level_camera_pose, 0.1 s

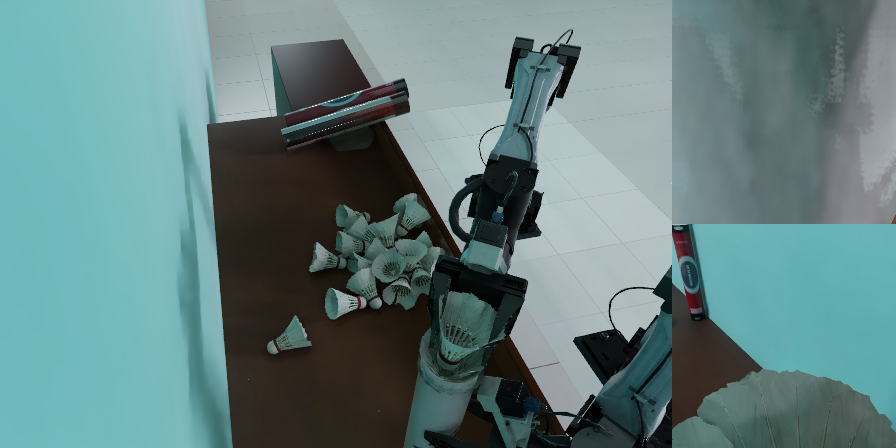R 132 461 310, -40 11 -91, -91 0 40, 54. L 139 625 315, -87 7 48, 48 -2 88, 66. Camera 875, 0 68 74, 100 0 0
R533615327460511409409500540054 L535656329413507548548498588066

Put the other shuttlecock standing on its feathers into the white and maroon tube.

R533625328460517410409500540049 L535656329413507548548498588059
